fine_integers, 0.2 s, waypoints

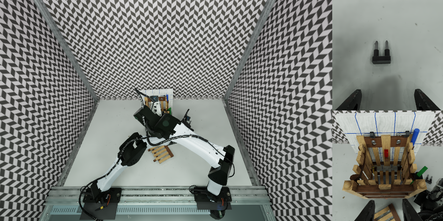R 321 -6 329, 84 3 -55, 5 -100 2, 33. L 411 -195 44, 69 -40 -60, -51 -86 -1, 63. Camera -113 -59 887, 63 1 -77, 0 -100 -1
32129,-611,32853,-27563,-796,-14912,3284,41051,-19548,4395,25252,-6978,12675,6309

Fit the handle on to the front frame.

32141,-633,32865,-27566,-787,-14932,3154,42635,-19457,4154,25223,-6471,13178,6352
